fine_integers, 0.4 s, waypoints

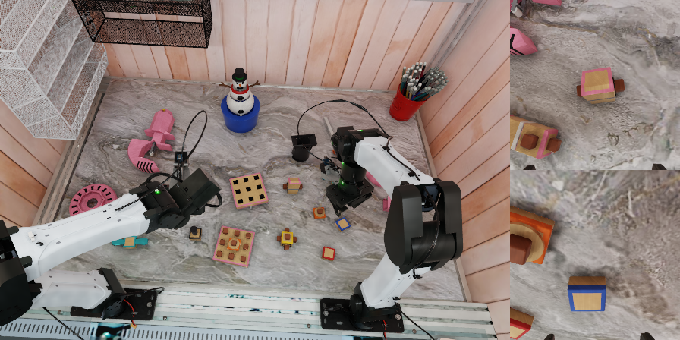R 258 -277 68, -21 -12 -97, 50 -87 0, 49. L 256 156 122, 62 16 -77, 11 -99 -12, 65. Camera -91 -30 853, 50 1 -86, 4 -100 2
25804,-27734,6840,29530,7837,-3560,4891,25568,15565,12150,-28236,-963,-9954,6538

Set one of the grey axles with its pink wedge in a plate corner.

24985,-27449,7547,29489,7844,-4178,4966,27753,15559,10951,-28692,-2996,-10404,6576
